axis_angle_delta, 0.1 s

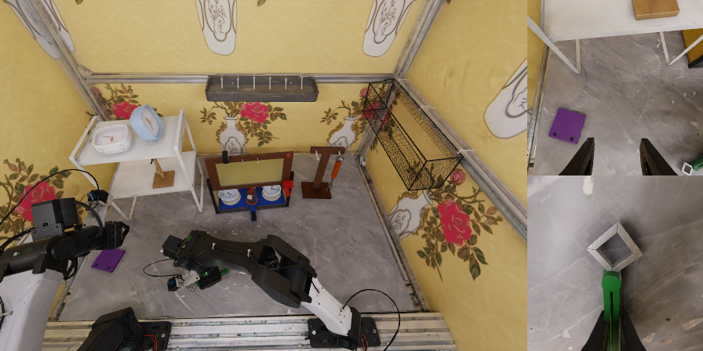R 160 102 17, -1 0 -100, 91 41 -1, 11. L 236 345 215, 62 0 -78, 2 -100 1, 44. Camera -63 -63 801, 65 -2 -76, -2 -100 1

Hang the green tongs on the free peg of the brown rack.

right position: 0.0 -0.1 0.3; rotation: 0.61 -0.57 -0.55 0.2; gripper: 0.3
left rotation: 0.29 -0.95 -0.06 0.1; gripper: 4.4
